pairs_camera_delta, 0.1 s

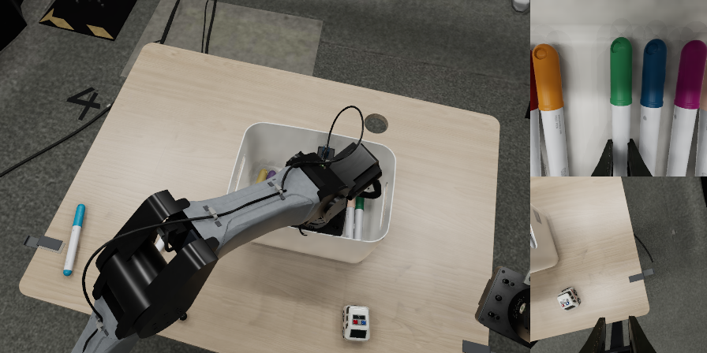R 296 156 564, 18 13 98, 89 40 -21, 22. L 83 78 842, 3 24 97, 98 19 -8, 13. Camera 807, 0 -46 -89

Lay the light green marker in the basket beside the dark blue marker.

R: position x=+0 y=+0 z=+0 grip=-1 | L: position x=+17 y=+1 z=-6 rotation rx=+0.4 ry=+1.0 rz=+0.1 grip=-13
